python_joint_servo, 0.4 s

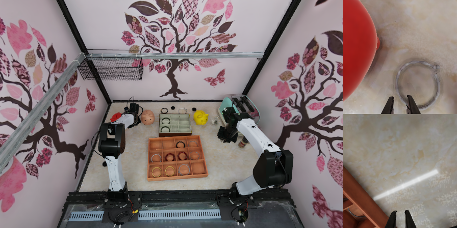R joints 6 89 74 -70 0 33, 285 -276 133, 8 1 -100, -45 -89 -5, 12. L joints -4 120 84 -26 -18 -32, 495 331 35, 45 30 -84, 54 -84 -1, 17. Camera -123 47 883, 64 -1 -77, -1 -100 0
right.servo_j([0.097, 1.546, 1.297, -1.229, -0.008, 0.572])
right.gripper.move(0.012)
left.servo_j([-0.068, 2.103, 1.469, -0.462, -0.311, -0.550])
left.gripper.move(0.017)

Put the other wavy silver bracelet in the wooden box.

left.servo_j([-0.061, 2.107, 1.488, -0.472, -0.329, -0.567])
